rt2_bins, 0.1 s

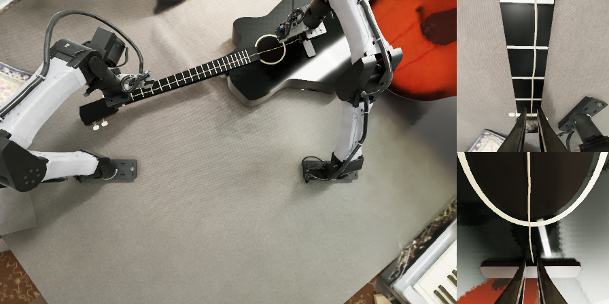R 453 -268 104, 2 1 -100, 93 37 2, 14. L 230 310 111, -1 1 -100, -93 -36 1, 14. Camera -3 9 825, 8 -4 -100, 1 -100 4

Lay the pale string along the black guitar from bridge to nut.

0 129 128 130 130 126 128 178 129 127 131 126 127 128 176
